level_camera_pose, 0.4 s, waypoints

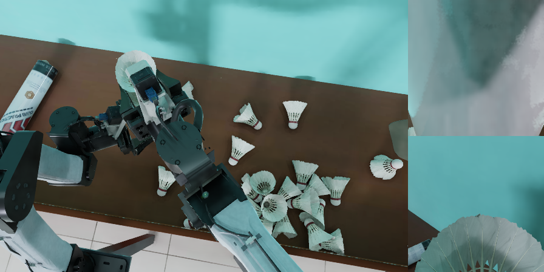R -111 461 225, -50 8 86, 86 0 51, 58. L -121 666 218, 93 11 35, 35 -1 -94, 74. Camera 887, 0 97 26, 100 0 0
R472615306450508586586500551058 L470667304593511535535499406074

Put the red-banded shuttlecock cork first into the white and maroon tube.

R473623305450512586586500551057 L470666306593511535536499407059
